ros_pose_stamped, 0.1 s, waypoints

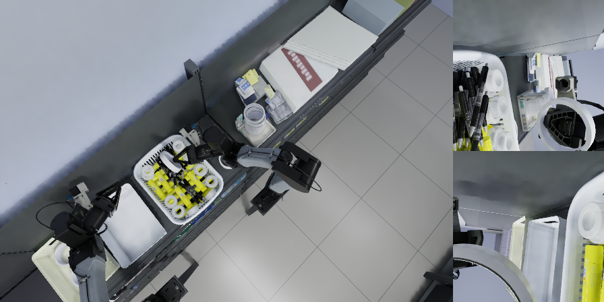R 331 -88 184, 50 84 -20, 10 -29 -95, 9. L 372 120 236, 39 -89 -26, -15 -34 93, 52. Camera 23 -47 1083, 22 -21 -95, -68 -73 0
right_pose: {position: {x: 0.3306, y: -0.0882, z: 0.1845}, orientation: {x: -0.766, y: 0.116, z: -0.241, w: 0.585}}
right_gripper: {position: 0.0092}
left_pose: {position: {x: 0.3721, y: 0.1200, z: 0.2358}, orientation: {x: 0.791, y: 0.055, z: 0.205, w: 0.574}}
left_gripper: {position: 0.0517}

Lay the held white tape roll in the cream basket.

right_pose: {position: {x: 0.3510, y: -0.0214, z: 0.1791}, orientation: {x: -0.689, y: 0.193, z: -0.171, w: 0.678}}
right_gripper: {position: 0.0000}
left_pose: {position: {x: 0.3576, y: 0.0460, z: 0.2612}, orientation: {x: 0.694, y: 0.139, z: 0.142, w: 0.692}}
left_gripper: {position: 0.0524}
